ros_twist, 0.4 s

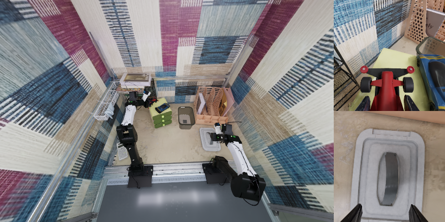R 225 -339 122, 48 -2 -88, -4 -100 0, 53. L 531 214 287, 54 -74 -40, -80 -60 3, 40. Camera -118 75 925, 63 0 -78, -3 -100 -2

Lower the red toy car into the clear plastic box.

right_twist: {linear: {x: 0.000, y: 0.000, z: 0.000}, angular: {x: 0.00, y: 0.00, z: 0.00}}
right_gripper: {position: 0.052}
left_twist: {linear: {x: -0.013, y: -0.015, z: 0.028}, angular: {x: 0.00, y: 0.00, z: 0.04}}
left_gripper: {position: 0.035}
